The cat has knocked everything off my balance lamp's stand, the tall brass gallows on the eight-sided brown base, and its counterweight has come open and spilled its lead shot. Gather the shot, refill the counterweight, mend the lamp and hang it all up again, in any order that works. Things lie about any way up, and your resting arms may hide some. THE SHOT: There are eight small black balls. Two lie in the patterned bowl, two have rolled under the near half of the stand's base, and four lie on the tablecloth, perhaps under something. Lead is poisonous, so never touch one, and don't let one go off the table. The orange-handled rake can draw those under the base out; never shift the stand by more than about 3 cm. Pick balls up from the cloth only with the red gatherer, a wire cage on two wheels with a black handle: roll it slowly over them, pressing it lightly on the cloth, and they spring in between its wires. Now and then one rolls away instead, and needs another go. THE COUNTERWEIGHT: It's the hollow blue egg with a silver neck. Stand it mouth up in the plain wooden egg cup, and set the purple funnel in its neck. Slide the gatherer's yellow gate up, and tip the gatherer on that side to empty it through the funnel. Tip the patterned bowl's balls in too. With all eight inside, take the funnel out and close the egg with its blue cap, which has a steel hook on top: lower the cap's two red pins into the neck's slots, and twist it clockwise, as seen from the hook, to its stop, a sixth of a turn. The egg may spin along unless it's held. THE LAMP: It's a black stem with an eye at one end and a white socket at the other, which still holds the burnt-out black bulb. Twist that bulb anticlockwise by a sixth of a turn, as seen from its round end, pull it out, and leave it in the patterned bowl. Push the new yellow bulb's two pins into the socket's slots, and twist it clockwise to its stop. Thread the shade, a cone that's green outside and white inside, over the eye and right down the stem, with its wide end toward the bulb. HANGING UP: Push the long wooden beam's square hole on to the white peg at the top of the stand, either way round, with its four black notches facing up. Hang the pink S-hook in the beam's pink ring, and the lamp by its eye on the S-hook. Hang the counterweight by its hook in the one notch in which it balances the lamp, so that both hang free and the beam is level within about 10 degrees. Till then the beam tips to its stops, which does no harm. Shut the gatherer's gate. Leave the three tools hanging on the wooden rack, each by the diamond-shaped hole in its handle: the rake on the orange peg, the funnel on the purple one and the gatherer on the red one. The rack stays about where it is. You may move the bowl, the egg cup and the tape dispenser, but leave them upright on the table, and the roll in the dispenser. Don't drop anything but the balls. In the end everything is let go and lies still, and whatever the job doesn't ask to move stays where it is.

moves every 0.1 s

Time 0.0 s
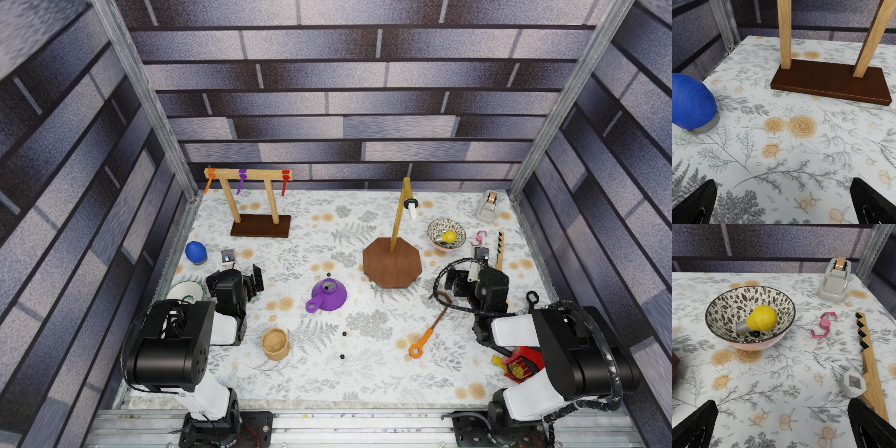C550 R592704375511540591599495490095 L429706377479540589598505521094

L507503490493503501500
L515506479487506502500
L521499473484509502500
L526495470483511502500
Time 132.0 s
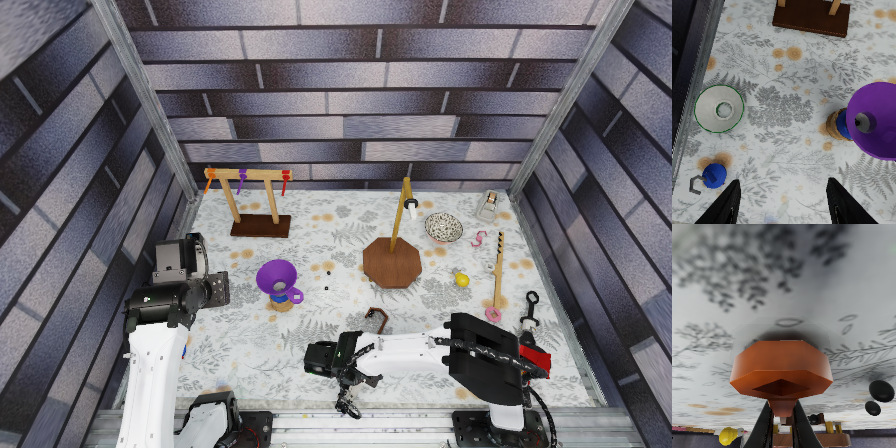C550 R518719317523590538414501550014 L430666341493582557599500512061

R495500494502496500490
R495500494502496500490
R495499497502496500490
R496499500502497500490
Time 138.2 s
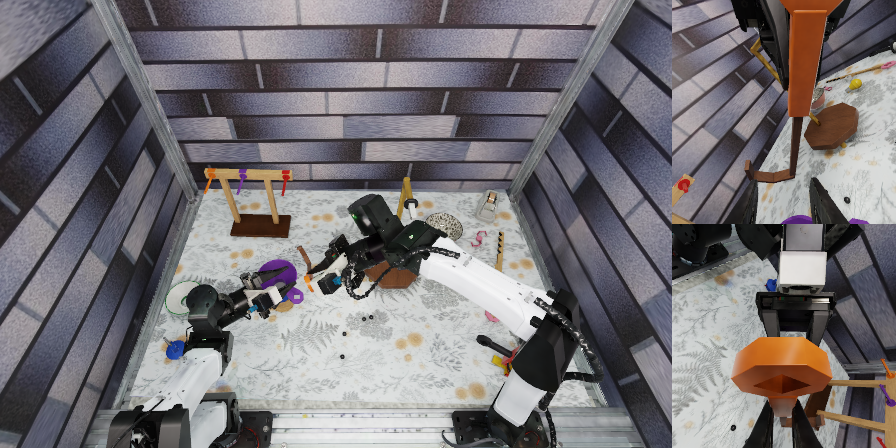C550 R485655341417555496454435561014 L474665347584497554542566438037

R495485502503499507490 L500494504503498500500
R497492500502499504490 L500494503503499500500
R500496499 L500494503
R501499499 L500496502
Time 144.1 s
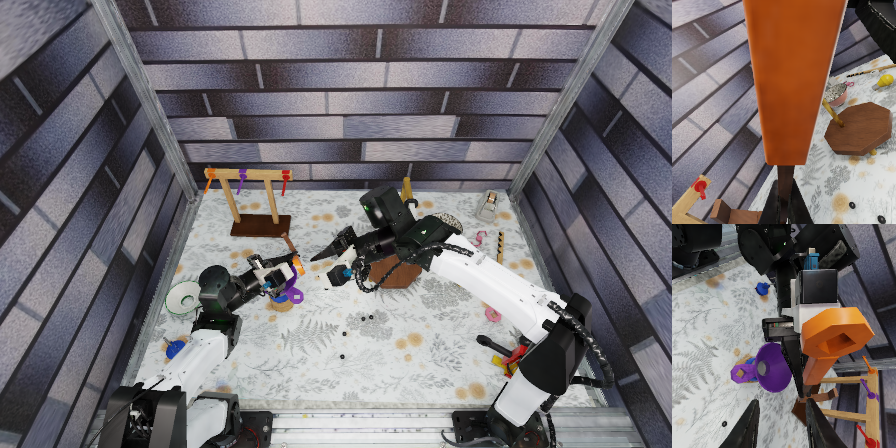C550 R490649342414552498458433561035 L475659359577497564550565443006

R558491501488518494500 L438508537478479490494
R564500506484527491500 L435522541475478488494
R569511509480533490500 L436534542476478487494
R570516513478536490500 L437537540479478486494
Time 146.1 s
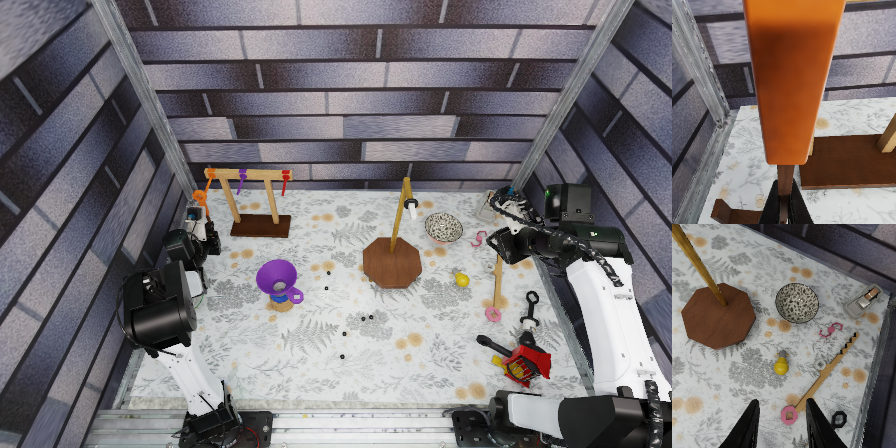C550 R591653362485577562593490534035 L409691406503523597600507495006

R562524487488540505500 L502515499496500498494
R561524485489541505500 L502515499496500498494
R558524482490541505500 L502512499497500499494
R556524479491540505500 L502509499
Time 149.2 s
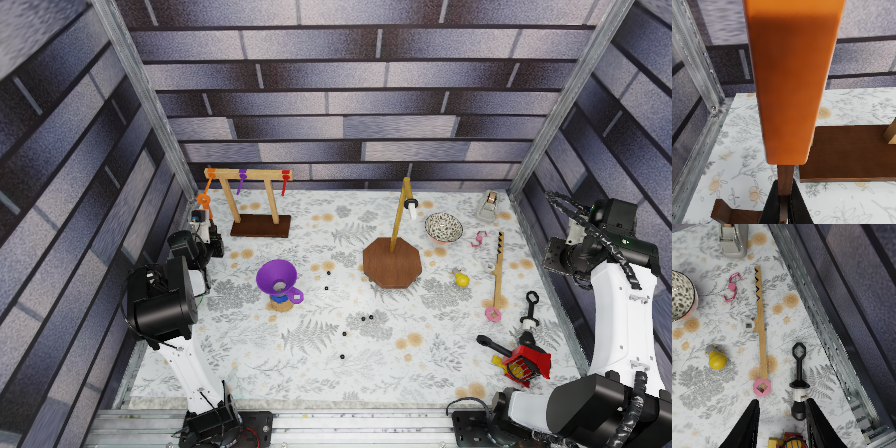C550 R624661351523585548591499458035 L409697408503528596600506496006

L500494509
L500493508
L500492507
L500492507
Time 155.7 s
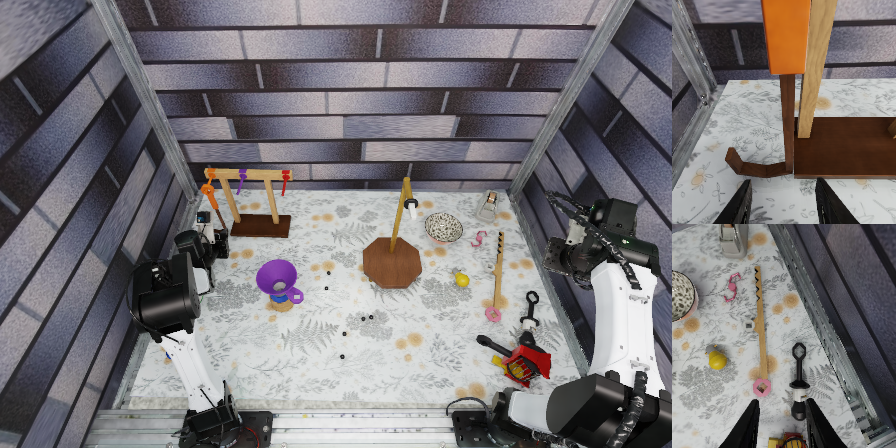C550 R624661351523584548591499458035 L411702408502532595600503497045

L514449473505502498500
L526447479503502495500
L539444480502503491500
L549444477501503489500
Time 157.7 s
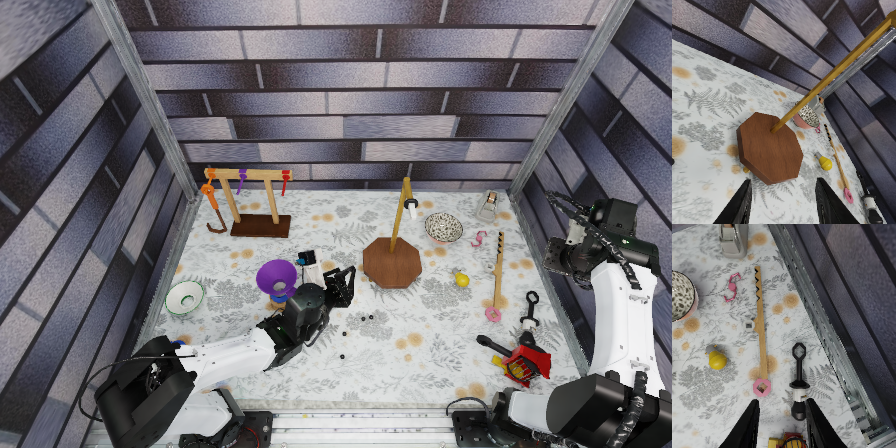C550 R624661351523584548591499458035 L509676355552520583572438469045

L556495466497502473500
L556494465496502473500
L555495462495503473500
L556494462494503472500
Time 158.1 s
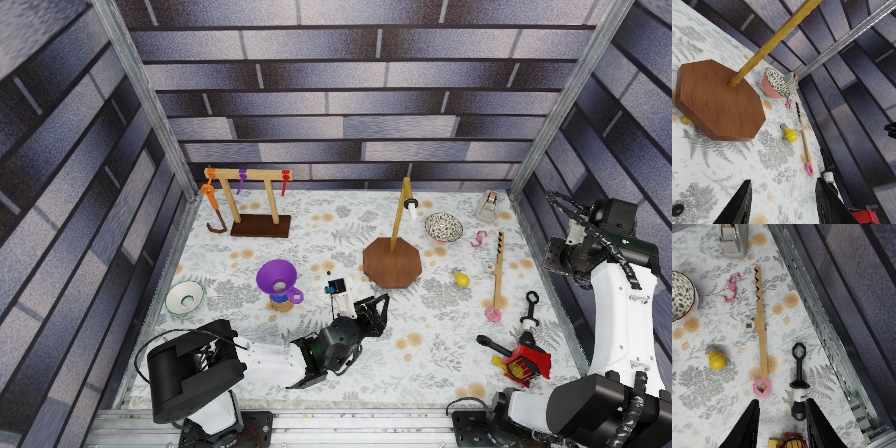C550 R624661351523584548591499458035 L528684339562517576558424470045

L556495460493504472500
L556498459491505472500
L555502458489506473500
L556505458488506473500
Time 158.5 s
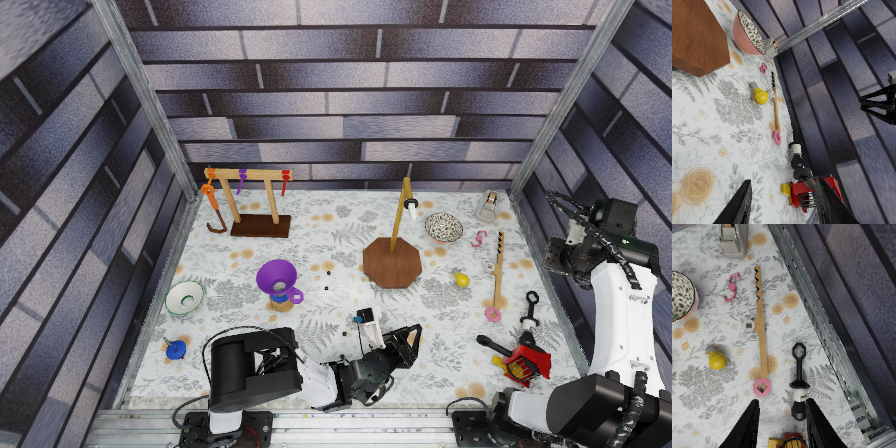C550 R624661351523584548591499458035 L547692324572513569540412475045

L559509458486508474500
L562512458484510476500
L563511465483511477500
L565510471483512478500
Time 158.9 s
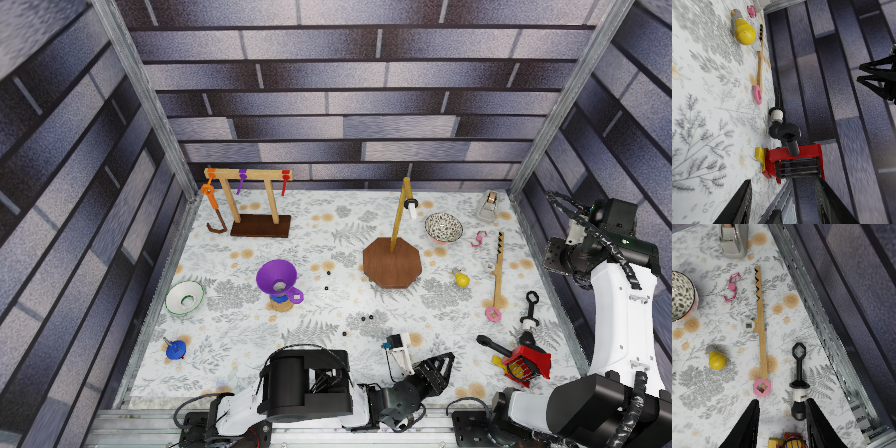C550 R624661351523584548591499458035 L566701311580508560520403486045

L559506487486510482500
L553505498489508487500
L540496504493506491500
L531493506496504494500
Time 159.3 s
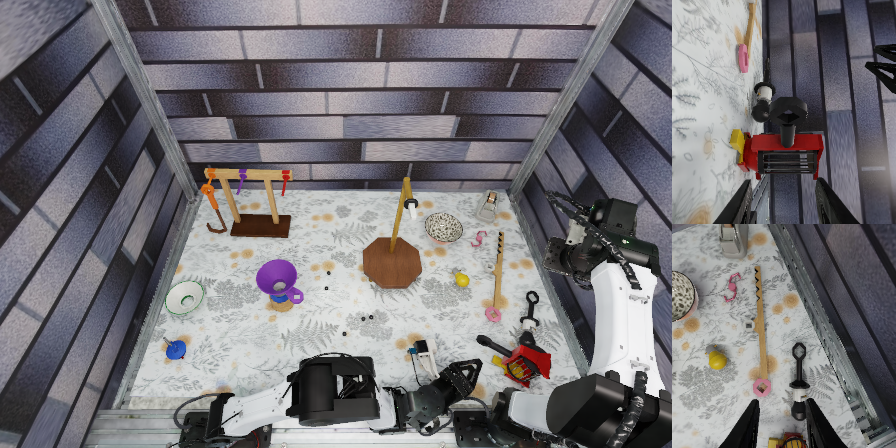C550 R624661351523584548591499458035 L582703308584503553506400496045

L518494507498502497500
L511498504
L506500501
L505500500
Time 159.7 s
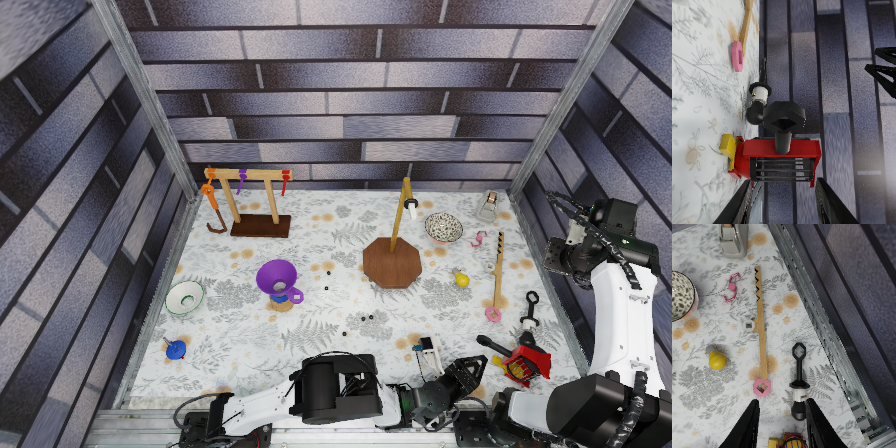C550 R624661351523584548591499458035 L584703310585502553504400498045

L505498501
L505498501
L504498501
L503499501
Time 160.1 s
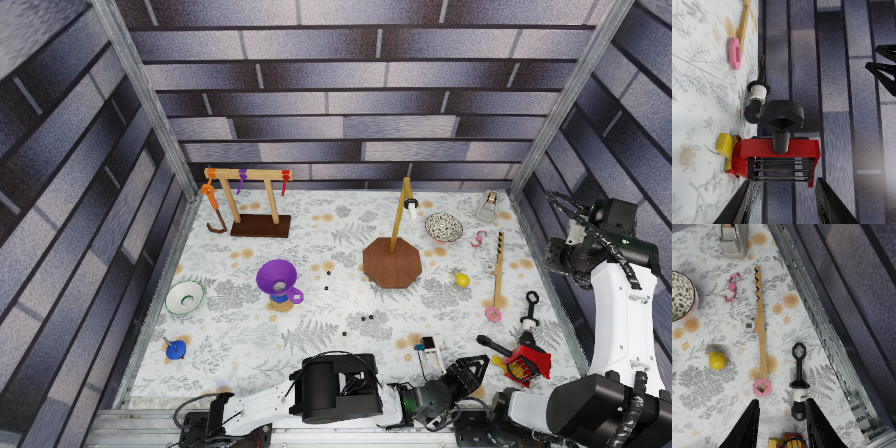C550 R624661351523584548591499458035 L585702309585502552504400498045

hold
hold
hold
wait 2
L509502505501500501500
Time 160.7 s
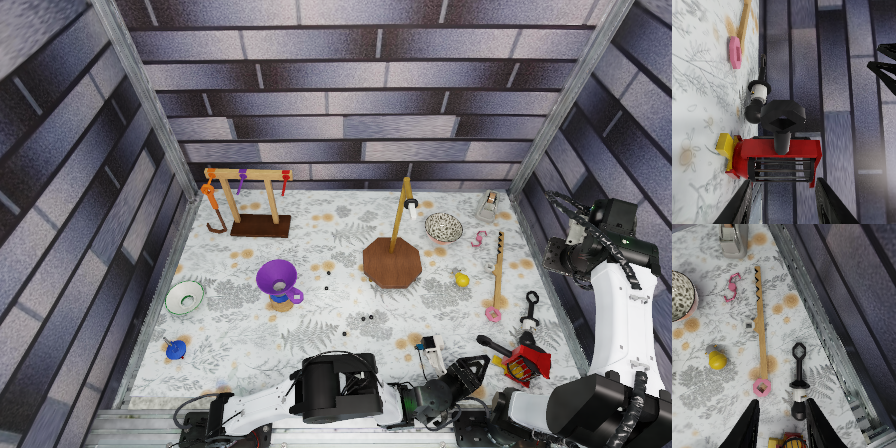C550 R624661351523584548591499458035 L586703310585502552504400498045

L519505510500501502500
L527505516
L529506519
L524504516500501502500
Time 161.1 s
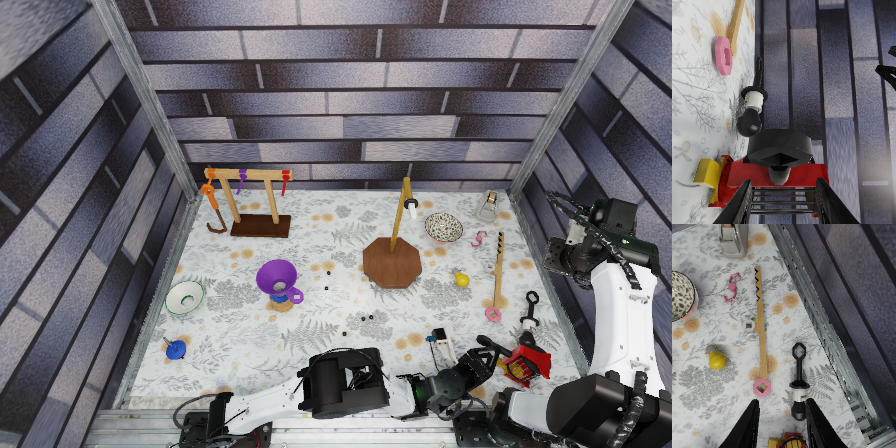C550 R624661351523584548591499458035 L594702315585501552503400498045

L519504511
L511505504500501502500
L506504500
L502504498500501501496
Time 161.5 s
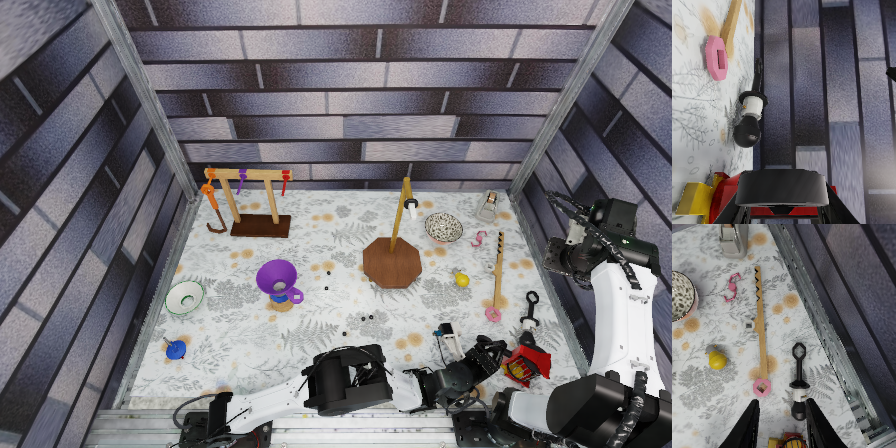C550 R624661351523584548591499458035 L598703318585502552504400498045

L501502499500501501495
L501501499500500500492
L501500499500500500495
L501500500500500500493
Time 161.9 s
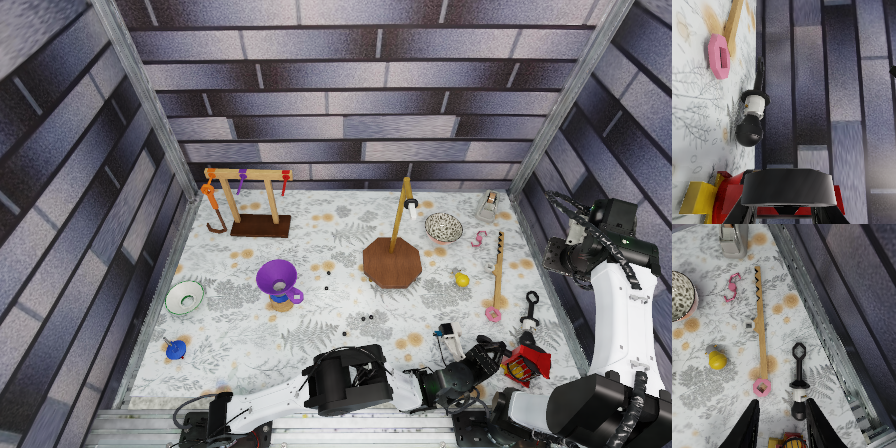C550 R624661351523584548591499458035 L598704318586503552504400498036

L501500500500500500495
L501500500500500500492
L501500500500500500495
L500499500500500500470
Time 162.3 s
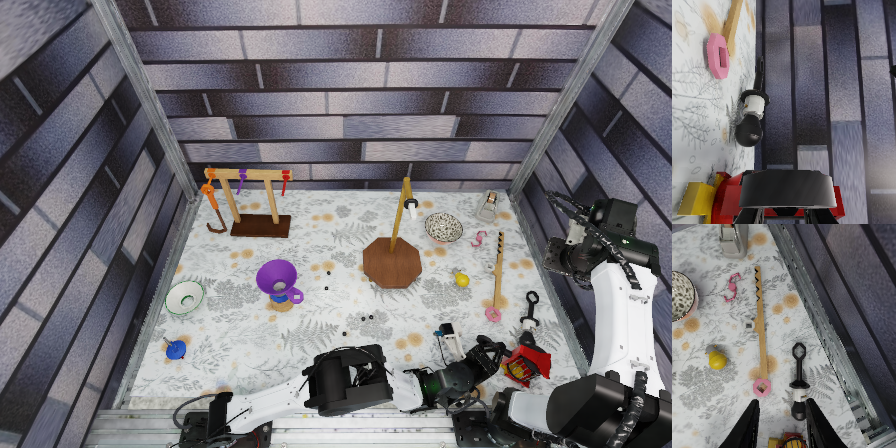C550 R624661351523584548591499458035 L599703318586503552504400498022

L500499500501500500473
L499499500501500500484
L499499500501500500484
L499499500500500500484
hold
R504493499499499501500 L498489500
R507485499498497502500 L496478500501501500490
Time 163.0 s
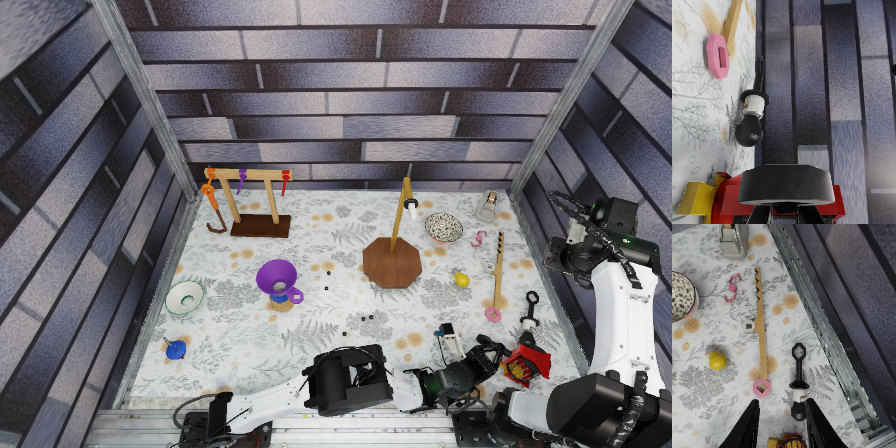C550 R625660352523584549591499458035 L599703318586503551505400498016

R514475498498498501500 L493467501501501499490
R517473495 L489457502502502499490
R513479493498500501500 L482446508502502497490
R509485493 L477437513503502495490
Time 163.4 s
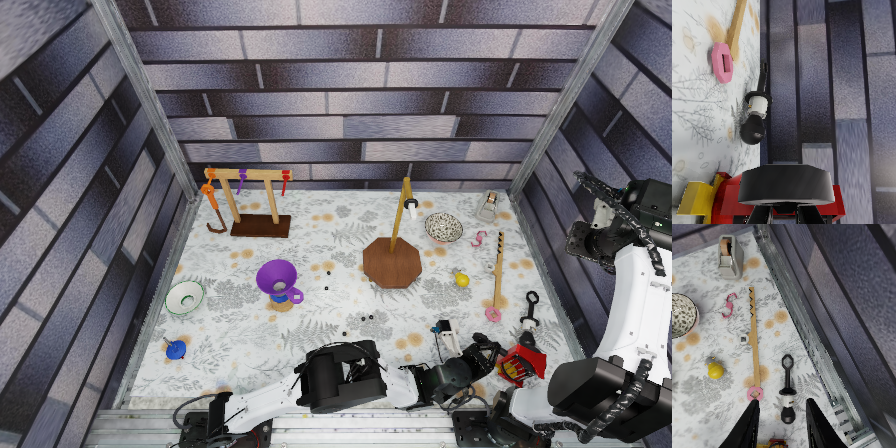C550 R631649353525582551590499457035 L595702319586509550512401497016

R502497492497499502500 L470431517510506497490
R499503494497499503500 L466428518518510500490
R497507494497499503500 L458432519526515505490
R497506495497499502500 L453436518531518509490
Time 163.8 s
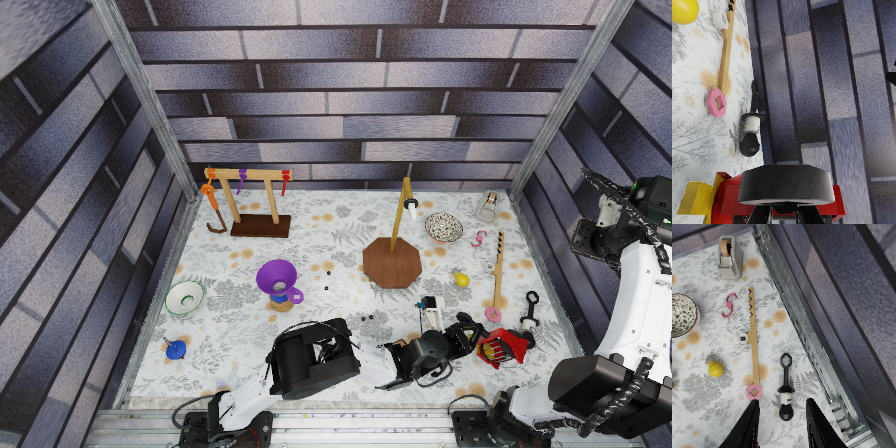C550 R632647352525583550591499457035 L582691327589512544521404483016

R498506496497499502500 L450443514534520512490
R499505496498499502500 L450448510535521513490
R499505497 L451454504536522514490
R500504498 L450461501536523515490
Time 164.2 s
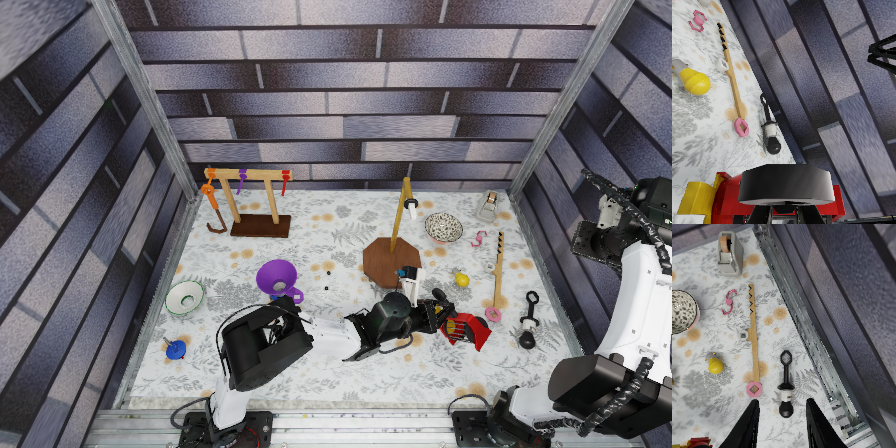C550 R632648351523584549591499458035 L565683336593518533533419452016

R499503499 L450469499536523516490
R499503499 L450476498536523516490
R500503499 L450483497536523516490
R500503499 L451488495536523516490
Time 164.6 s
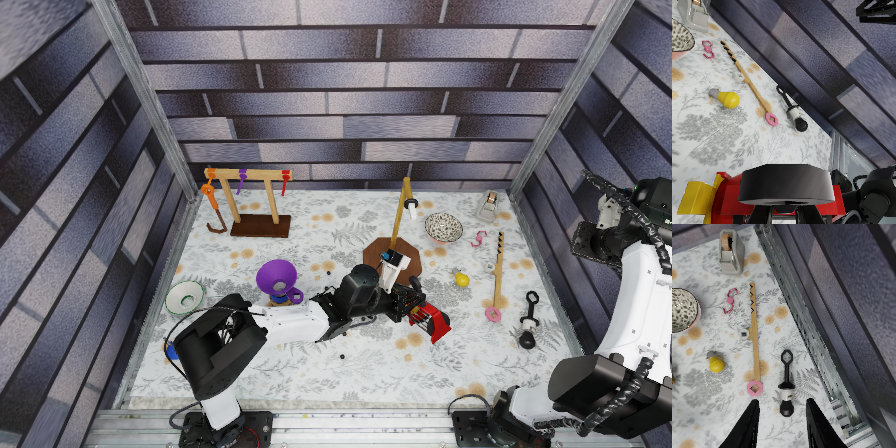C550 R631648351523584549591500458035 L548679340593528523535445424016

R500502500 L453494495536523517490
L454498496537522516490
L458503498536521516490
L461508500536520516490
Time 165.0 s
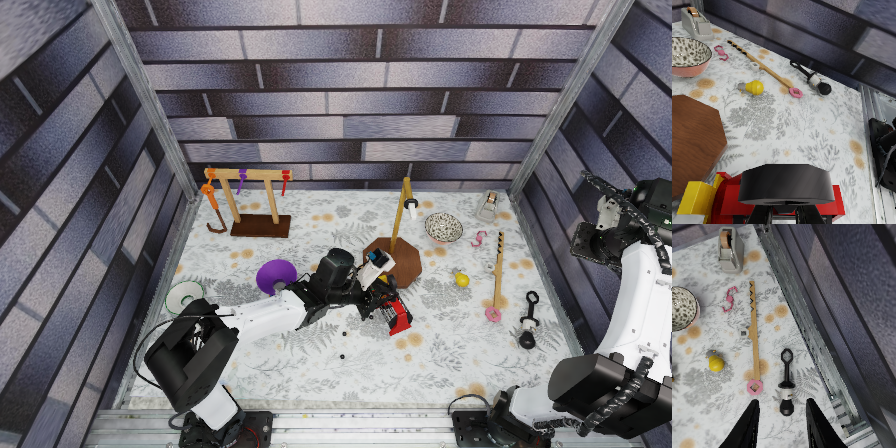C550 R631649351522584549591500458035 L534682344590541518528478407016

L471513499527516513490
L479515497520513510490
L489511495514510504490
L496506496510507499490
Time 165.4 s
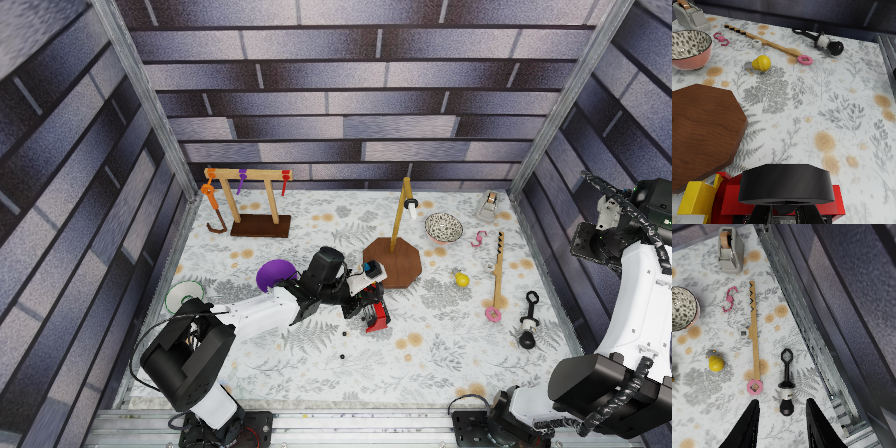C550 R631649351522584549591500458035 L527690345585549516520497402016

L500500498507505497490
L503494499506504495490
L504487500506503494490
L504484500505503494490
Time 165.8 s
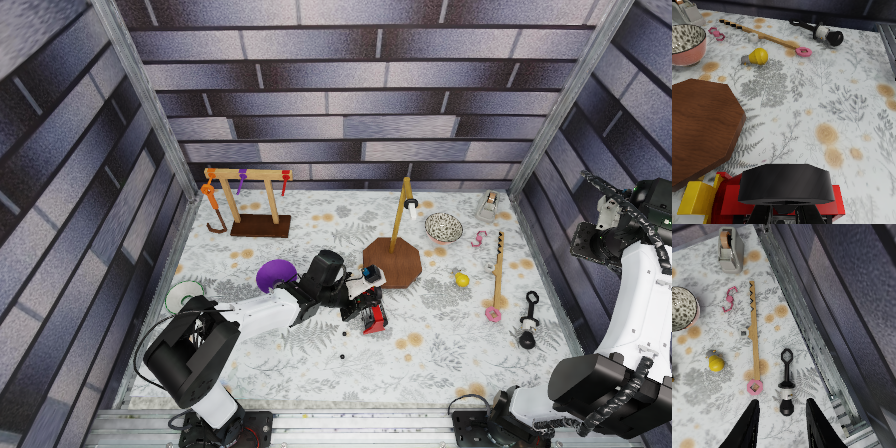C550 R631649351522584549591500458035 L526693344585550515518499402016

L503486499504502494490
L503486499504502495490
L502487499504502495490
L502489500503501496490
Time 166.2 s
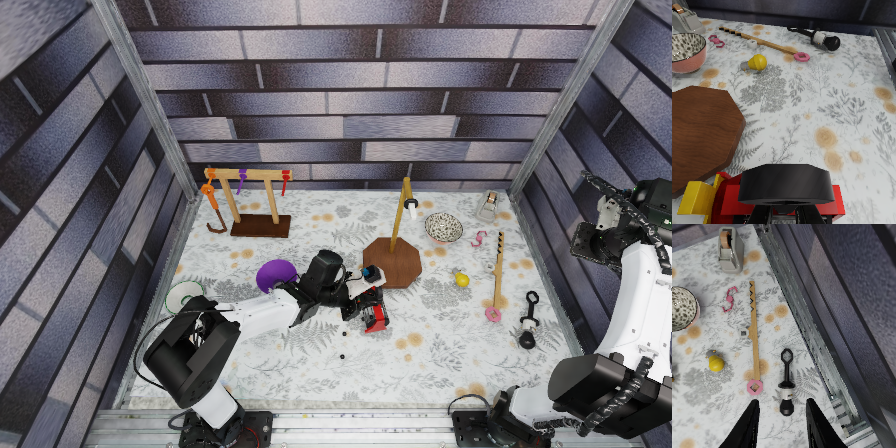C550 R631649351522584549591500458035 L527691344587547515517500401016

L501490500502501497490
L500492500
L500494500
L500496500
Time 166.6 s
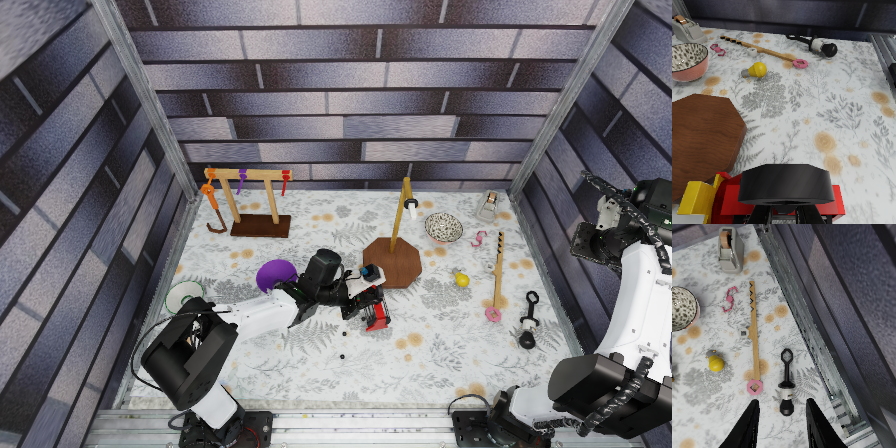C550 R631649351522584549591500458035 L527689344588545515516501401016

hold
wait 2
L499507500
L499514500498500501490
L498518500
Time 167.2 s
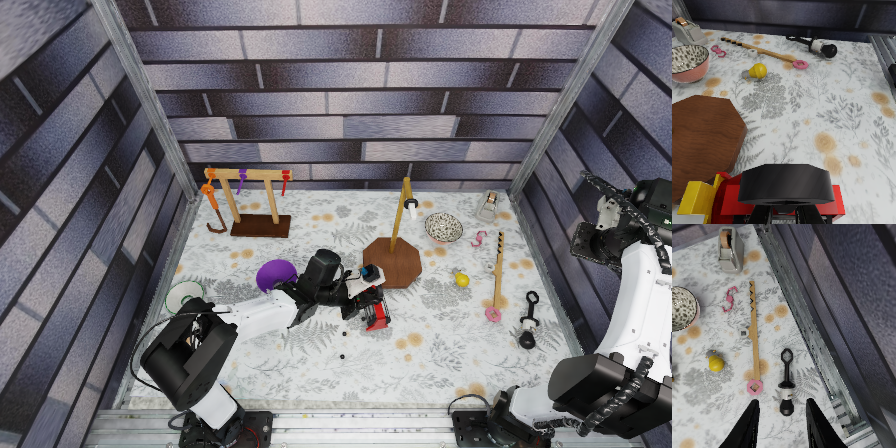C550 R631649351522584549591500458035 L527689344588545515516502401016

L498521500
L499522501497500502490
L499521500497500502490
L500519500
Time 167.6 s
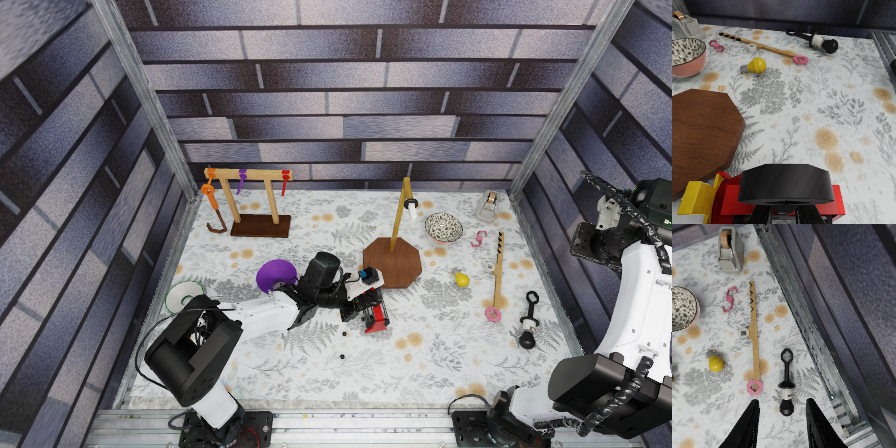C550 R631649351522584549591500458035 L526692344588545515516501401016

L500518500
L500519500
L500520500
L499521500
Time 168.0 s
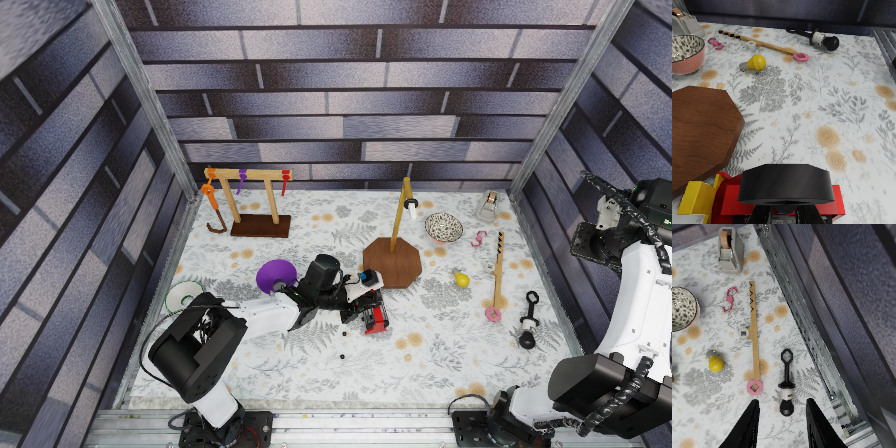C550 R631649351522584549591500458035 L526695344588545515516501401016

L499522499498500502490
L499519499
L499517499498500502490
L499515500497500502490
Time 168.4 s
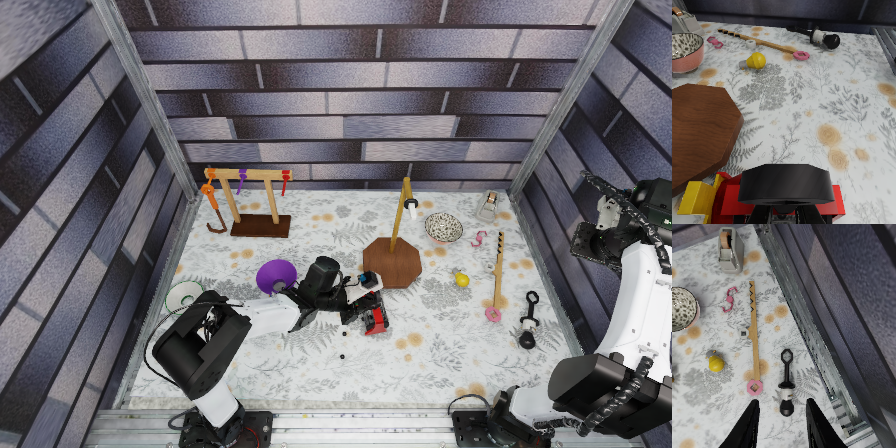C550 R631649351522584549591500458035 L527696344588544515516502401016

L499515499497500502490
L496512498498500502490
L493509498
L490509497
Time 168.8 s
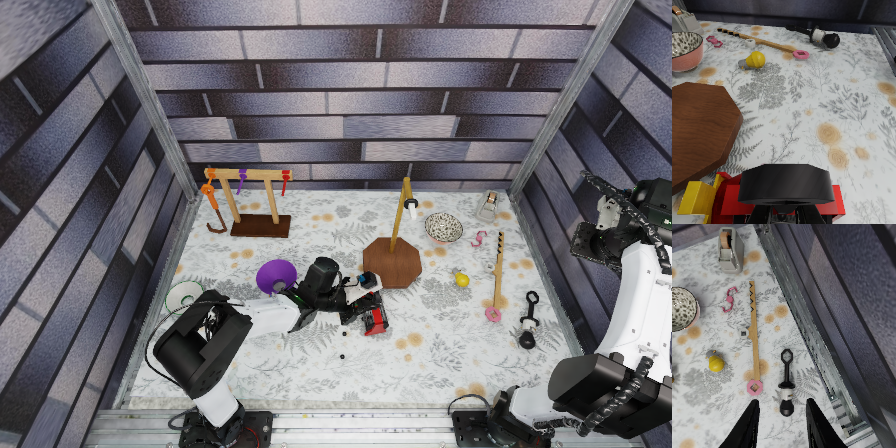C550 R631649351522584549591500458035 L526697344589544514515501401016

L489509497
L488509497499499503490
L487510496498499503490
L487511496498499503490
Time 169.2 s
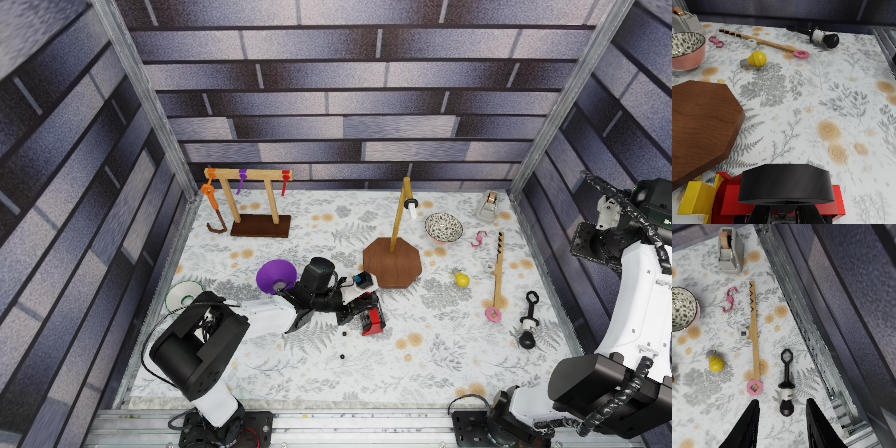C550 R631649351522584549591500458035 L524697344589543515516501401016

L487511496498499504490
L489511496498499504490
L492511496498499504490
L493511496497500504490
